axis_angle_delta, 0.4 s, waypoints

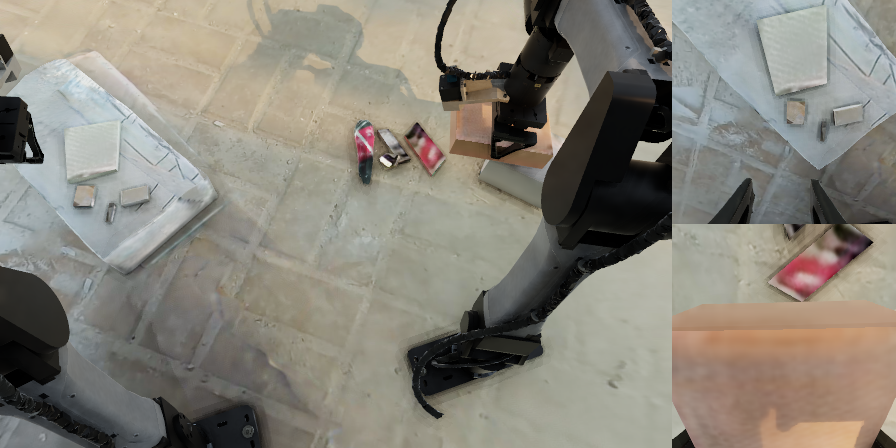R 295 -357 124, -4 6 -100, 89 -46 -6, 83. L 386 294 225, 17 3 -99, -27 -96 -7, 40. Camera -2 15 697, 36 -13 -92, -31 -95 2

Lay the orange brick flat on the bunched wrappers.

right position: 7.4 11.3 1.6; rotation: -0.03 -0.19 0.98 16.0; gripper: 4.2
left position: 0.0 0.0 0.0; rotation: 0.86 0.51 -0.01 0.1; gripper: 4.1
